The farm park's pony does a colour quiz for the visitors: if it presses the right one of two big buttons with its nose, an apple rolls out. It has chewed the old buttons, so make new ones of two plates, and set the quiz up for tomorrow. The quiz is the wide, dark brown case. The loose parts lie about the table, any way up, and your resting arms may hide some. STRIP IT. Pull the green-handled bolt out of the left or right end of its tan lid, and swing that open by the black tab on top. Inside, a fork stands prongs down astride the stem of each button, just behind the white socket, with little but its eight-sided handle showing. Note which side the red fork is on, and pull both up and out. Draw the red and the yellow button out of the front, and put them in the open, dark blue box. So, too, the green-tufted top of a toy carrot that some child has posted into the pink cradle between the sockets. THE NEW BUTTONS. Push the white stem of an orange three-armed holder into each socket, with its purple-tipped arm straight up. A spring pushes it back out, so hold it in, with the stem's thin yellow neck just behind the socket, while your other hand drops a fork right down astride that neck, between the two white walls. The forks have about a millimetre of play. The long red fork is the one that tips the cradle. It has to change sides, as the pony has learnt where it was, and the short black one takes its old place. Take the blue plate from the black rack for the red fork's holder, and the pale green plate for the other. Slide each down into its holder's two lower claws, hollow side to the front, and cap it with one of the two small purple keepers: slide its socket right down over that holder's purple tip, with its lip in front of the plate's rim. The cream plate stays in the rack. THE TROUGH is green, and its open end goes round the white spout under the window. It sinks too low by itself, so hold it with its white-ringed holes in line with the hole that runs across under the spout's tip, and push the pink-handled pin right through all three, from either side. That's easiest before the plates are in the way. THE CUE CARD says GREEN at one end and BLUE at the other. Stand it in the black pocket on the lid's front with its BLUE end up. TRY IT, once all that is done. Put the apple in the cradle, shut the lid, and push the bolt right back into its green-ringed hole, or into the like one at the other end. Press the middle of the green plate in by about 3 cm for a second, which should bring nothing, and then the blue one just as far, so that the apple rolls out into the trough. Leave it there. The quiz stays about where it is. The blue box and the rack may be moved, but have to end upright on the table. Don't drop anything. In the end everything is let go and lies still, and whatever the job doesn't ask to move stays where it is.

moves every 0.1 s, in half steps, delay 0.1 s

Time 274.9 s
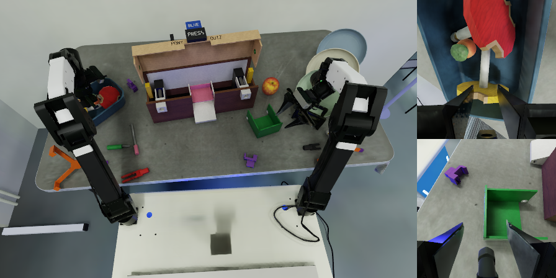C562 R567685366436573478465497594058 L377687388474596507566523428034

R492496501
R493498502
R493498502
R496498502
hold
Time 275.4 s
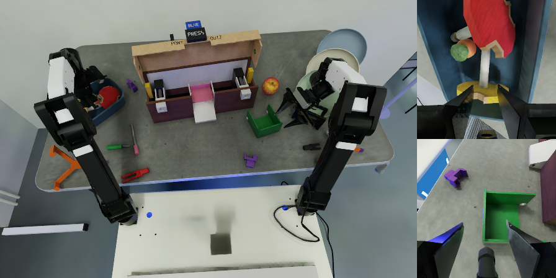C562 R566685367434572478465497594058 L377687388474596507566523428034

hold
hold
R486514492499500502472
R477526487497502500472
R474530488499502502483
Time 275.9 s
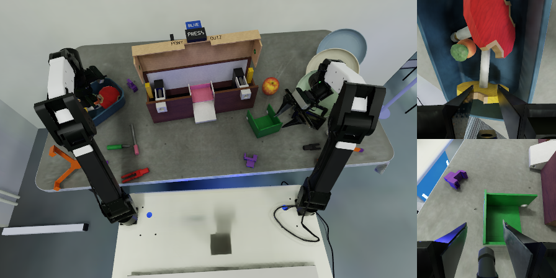C562 R563687365434571476466500594033 L377687388474596507566523428034

R487516497
R490512500503500500494
R488512499503500500494
R487514497
R488512499
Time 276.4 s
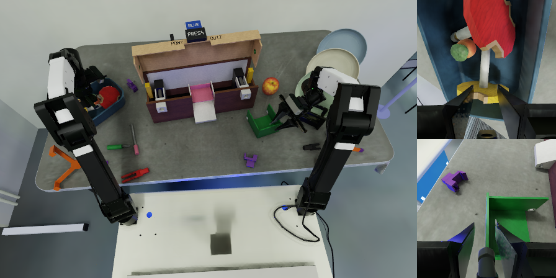C562 R560691363433570476466500594026 L377687388474596507566523428034

R490510500
R490510500
R490510500
R492506501
R496502502
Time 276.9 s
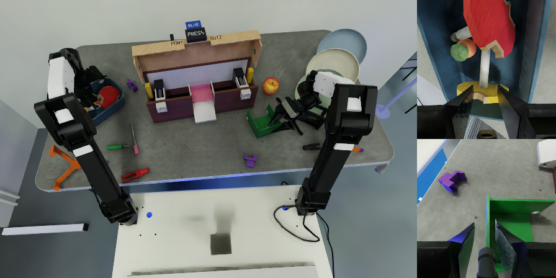C562 R557694362433570476466500594026 L377687388474596507566523428034

hold
R500498503503500500473
R500498503503500500473
R500498503503500500486
hold
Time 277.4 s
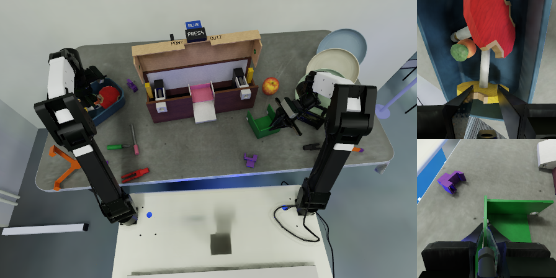C562 R557694363433571476466499594004 L377687388474596507566523428034

hold
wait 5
R491472498 L511488506498514499500
R481444495 L520474510496526499500
R480442493 L521476509496528499500
R459472484495502504497 L522484501494528495506
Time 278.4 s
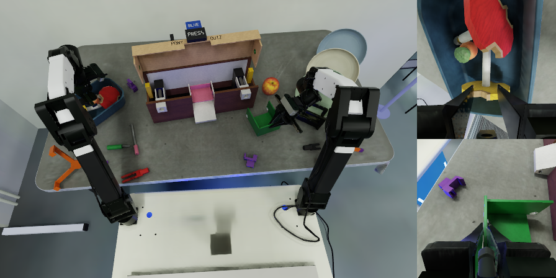C562 R555686362434572477465497594004 L379683390474596509558523422034

R439496478491502506497 L520488493494528495506
R426502481492502507497 L522486494494528495500
R425498483497504508497 L523488490492530497500
R426496481498504509497 L525492484492532497500
R426494481498504509497 L522492481494530495500
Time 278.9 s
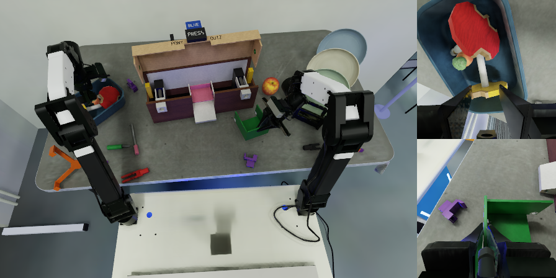C562 R540687356433570474464501593004 L383679388478597509541518410039

R424494484500506507497 L523496480494530495507
R423494486501506506497 L524498475494530495507
R424494487501506506497 L524498475494530495500
R423496492502508504497 L523498477494532495500
R419496494502508504497 L525502474492532497500
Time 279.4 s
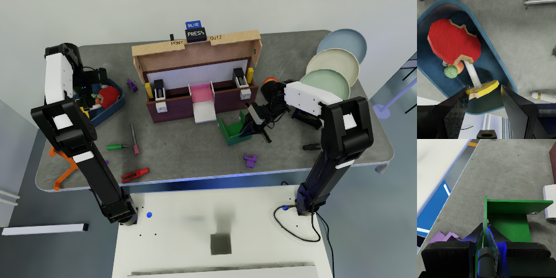C562 R524687350432569474466502594004 L387677383482598509520513403045

R421496498503508502497 L525504474492530497500
R423502502504508501497 L529504469495534496506
R422508506507510498497 L534504463494540495506
R446506509506508499497 L525502474495530496500
R463508512504506501497 L529506475495532496500
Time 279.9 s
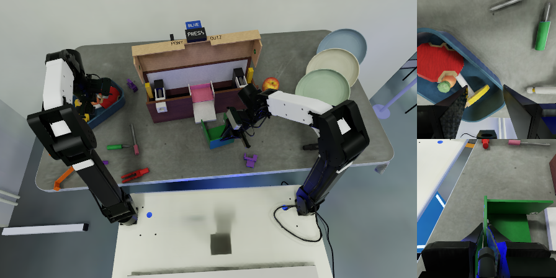C562 R507688348432570478469500595004 L392677375486599509496508400051

R471512511503506500497 L536514467494536495500
R476514509 L543514460491544496507
R484512508 L545516461492544497507
R491510511 L548518461492546497507
R493508510 L548520464494544495500
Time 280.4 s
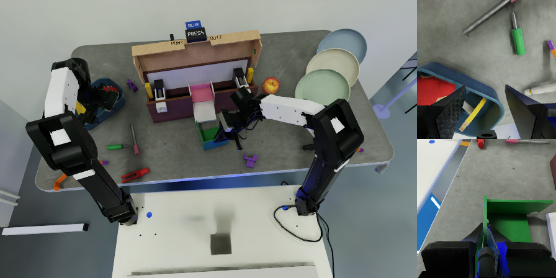C562 R504691348433571479472501596004 L400680367490599507467503406058

R493506510 L550520465494544495500
R493504510 L550522465492544497500
R493502510 L550522465491546496500
R494500508 L548522464491546496500
R494500508 L549522462494544495500
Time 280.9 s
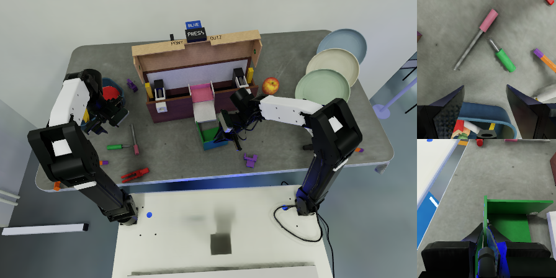C562 R503692348432571480472501596004 L411685359494600504438499422060

R494500508 L548522461494544495500
R494500508 L546522462492544497500
R495500506 L544522463492542497500
R498500503 L528514473495528496500
L523512477495526496500
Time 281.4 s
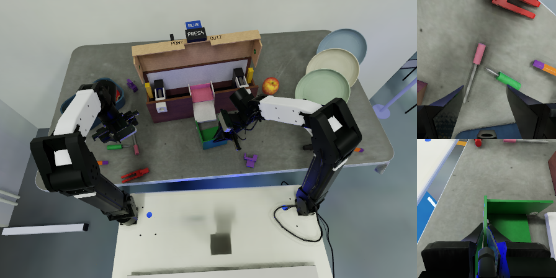C562 R503692349432571481472499596004 L420689352497600501417498444060

L523512477495526496500
L525514477494526498500
L519510482496520499500
L515508484497516498500
L512508484497516498500
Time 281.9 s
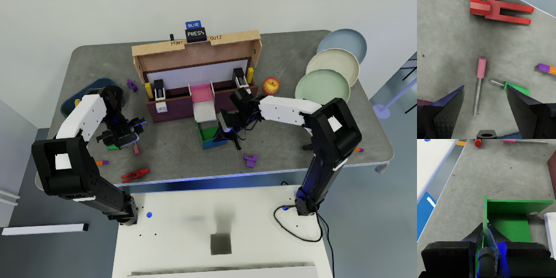C562 R503692349432570481472499596004 L424691349498600500409498458060

L512510484496516499500
L512510484496516499500
L512508484496516499500
L509508484496516499500
L507506488496510499500
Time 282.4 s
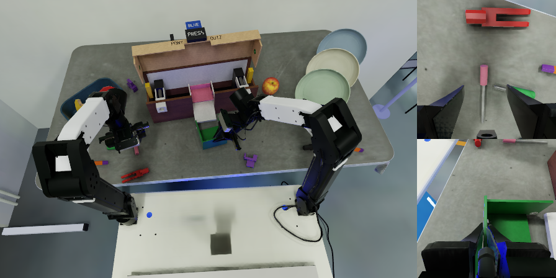C562 R503692349432570481472499596004 L427693347498600498405498469060

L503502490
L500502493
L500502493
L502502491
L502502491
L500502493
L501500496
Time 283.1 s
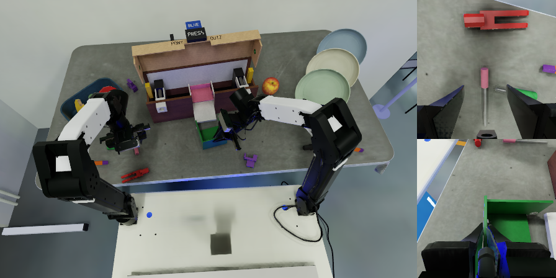C562 R503692349432570481472499596004 L427693346498600497404497471060

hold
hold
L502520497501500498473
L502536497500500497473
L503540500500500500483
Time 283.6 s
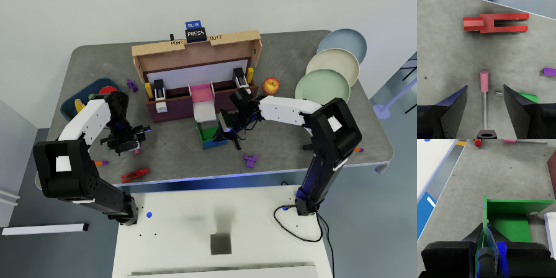C562 R503692349432570481472499596004 L428697344499600496404498471035

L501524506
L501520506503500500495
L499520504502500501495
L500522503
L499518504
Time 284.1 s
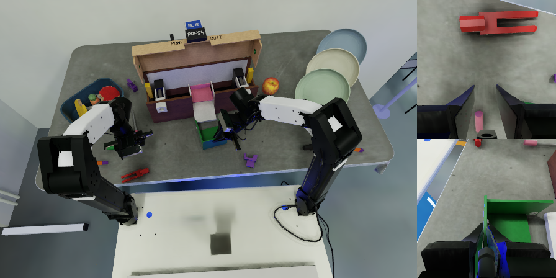C562 R503692349432570481472499596004 L428702344499600496404498472029

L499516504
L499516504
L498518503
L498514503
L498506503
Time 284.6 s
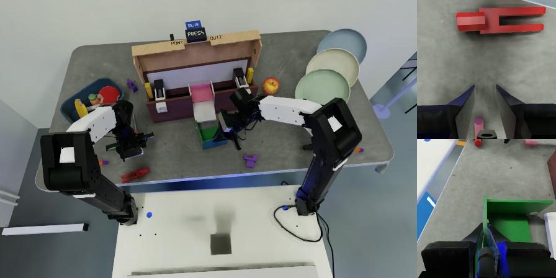C562 R503692349432570481472499596004 L428706345499600496404498472029

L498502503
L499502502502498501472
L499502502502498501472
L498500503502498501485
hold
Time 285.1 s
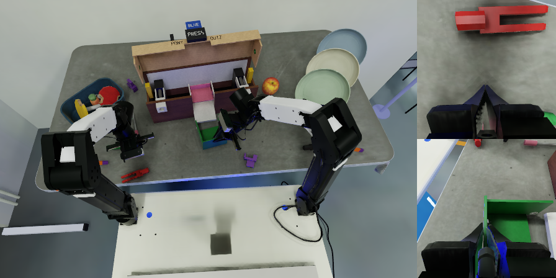C562 R503692349432570481472499596004 L428706345499600497404498472000

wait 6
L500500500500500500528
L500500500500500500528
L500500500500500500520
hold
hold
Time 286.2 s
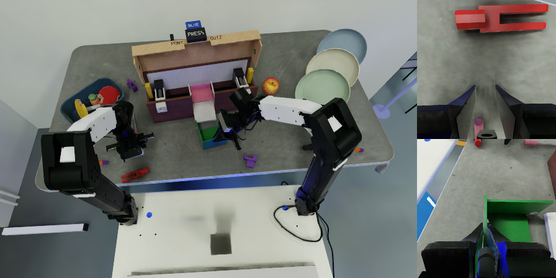C562 R503692349432570481472499596004 L428706345499600497404498472027

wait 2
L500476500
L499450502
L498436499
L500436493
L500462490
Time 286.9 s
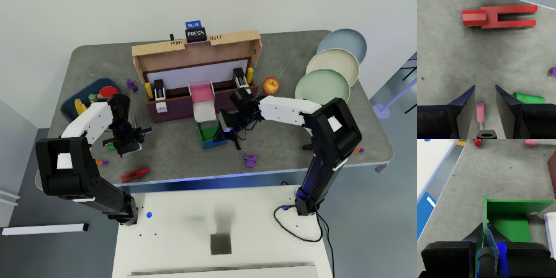C562 R503692349432570481472499596004 L428695346499600499404499471027

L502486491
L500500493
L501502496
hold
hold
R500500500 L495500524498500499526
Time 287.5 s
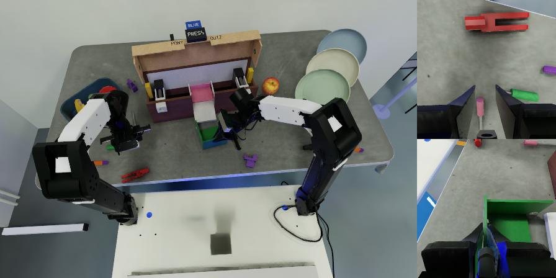C562 R503692349432570481472499596004 L428693346499600498404498471027

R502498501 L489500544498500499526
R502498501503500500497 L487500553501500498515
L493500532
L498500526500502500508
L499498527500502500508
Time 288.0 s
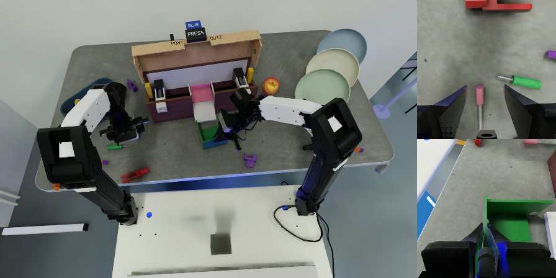C562 R503692349432571481472499596004 L426693354499600497405498470055

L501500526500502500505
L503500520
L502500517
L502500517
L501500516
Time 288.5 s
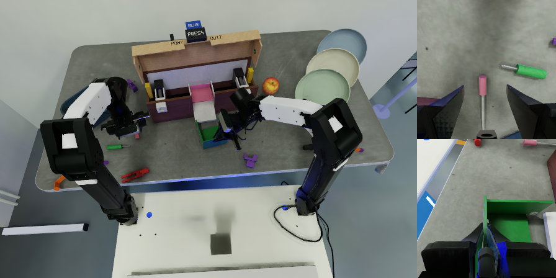C562 R503692350432571482472498596004 L425693360499600497404498471060

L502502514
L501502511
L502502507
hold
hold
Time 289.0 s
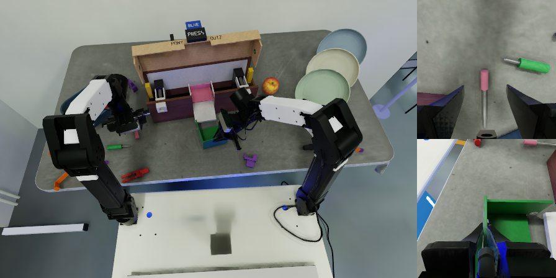C562 R503692350432571482472498596004 L425693362499600497404498471060

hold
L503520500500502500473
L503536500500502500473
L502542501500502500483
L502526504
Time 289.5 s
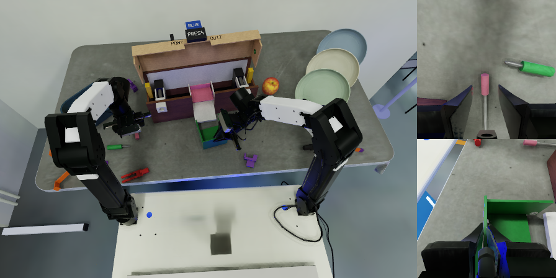C562 R503692349432571482472498596004 L426698361499600496404498471034

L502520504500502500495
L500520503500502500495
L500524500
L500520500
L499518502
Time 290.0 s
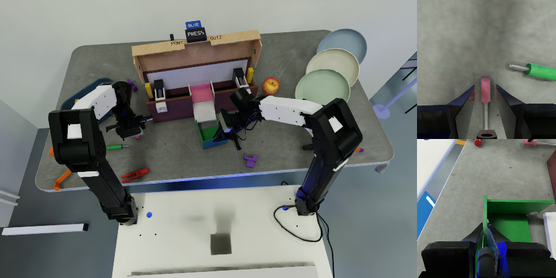C562 R503692349432571482472498596004 L426703361499600496404498472029

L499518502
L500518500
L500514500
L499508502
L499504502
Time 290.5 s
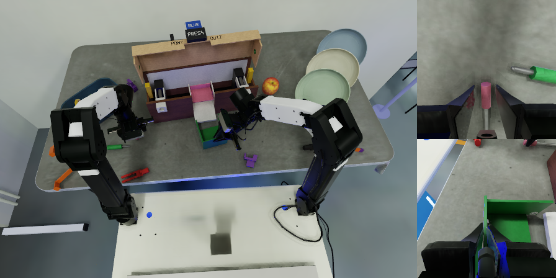C562 R503692349432571482472498596004 L426705362499600496404498472029

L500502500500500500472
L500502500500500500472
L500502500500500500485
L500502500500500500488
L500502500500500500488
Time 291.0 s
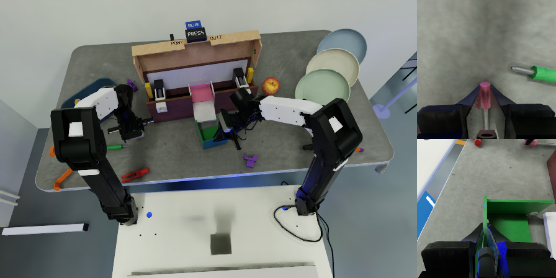C562 R503692349432571482472498596004 L426706362499600496404498472013

L500502500500500500488
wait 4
L501470496501494498490
L503436490502486497490
L506440482506472492490
L508464476507462488490
L511484476504456485490
L511484483508454486490
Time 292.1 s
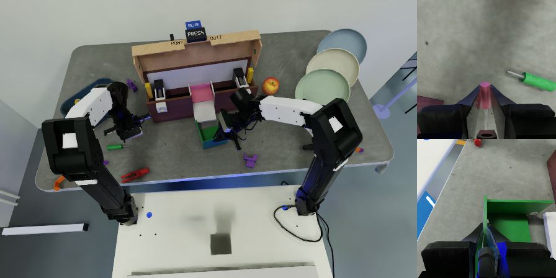C562 R503692349432571482472498596004 L427697357504600500411503454013

L511482489511454486490
L512482491511454486490
L514484495511454486490
L514486495509454484490
L514484498509454484490
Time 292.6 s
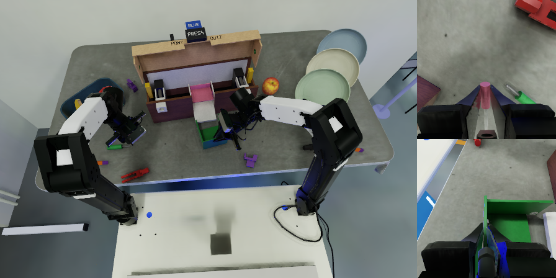C562 R503692349432571482472498596004 L429695354511599509432514428013

L514484501511454486490
L515484504511454486490
L516484505509454484490
L517486508508454483490
L518486509508454483490
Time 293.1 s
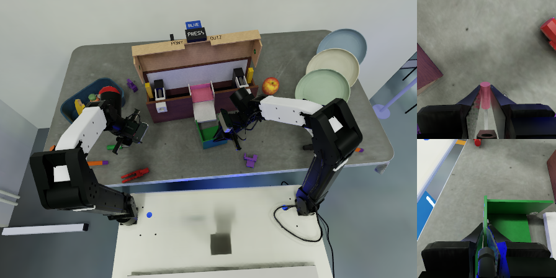C562 R503692349432571482472498596004 L431694353513597519462523410013

L519484512507454485490
L520484513505454486490
L521484516505452486490
L518484516504452488490
L517484521506452489490
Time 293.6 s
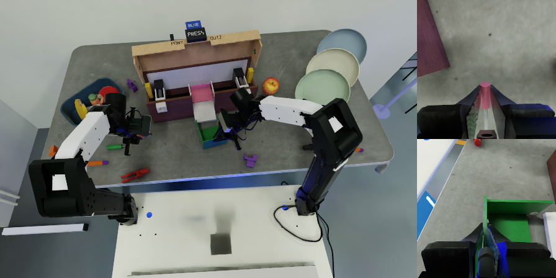C562 R503692349432571482472498596004 L436693355513596526497526404013

L517484521504452491490
L519482522504450488490
L519482522504450488490
L522480524504452488490
L522480524504452488490
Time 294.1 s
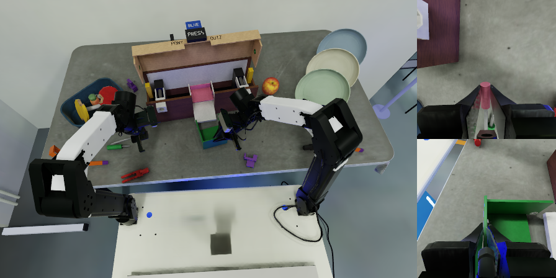C562 R503692349432571482472498596004 L440691358509595529532525409013

L522480524505452486490
L522480524508452486490
L522480524508452486490
L520480523508452483490
L519480522506452482490
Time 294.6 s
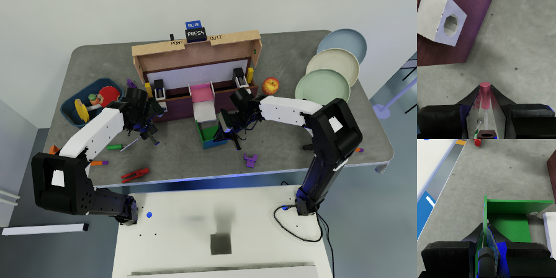C562 R503692349432571482472498596004 L445690361505594533563522426013

L517480521506454482490
L512482517507468488490
L511482516505468486490
L512482517508464483490
L513482515507458480490
